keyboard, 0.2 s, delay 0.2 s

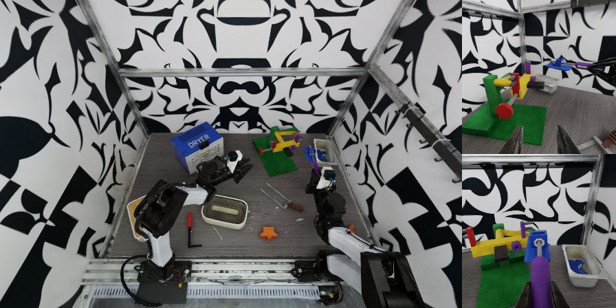R 361 689 452, 6 -3 100, 100 -1 -6, 20. L 80 682 490, 89 -6 44, 44 0 -90, 34. Camera 894, 0 78 62, 100 0 0

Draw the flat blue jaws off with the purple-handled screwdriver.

R> d39 f19 w34 k4 e6 j1 x20
